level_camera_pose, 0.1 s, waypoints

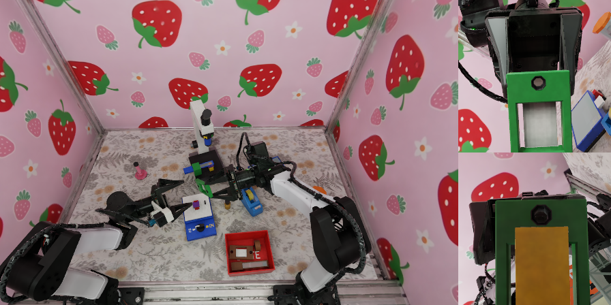R -59 659 403, -96 21 -20, 28 82 -49, 46. L -147 675 394, 94 -10 31, 24 85 -46, 81. Camera 884, 0 77 64, 100 1 0
R485665351404521480528582451046 L463669349594490531524585454081

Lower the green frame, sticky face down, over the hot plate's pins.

R486662351404519481526585454000 L463669349594490534525586455081
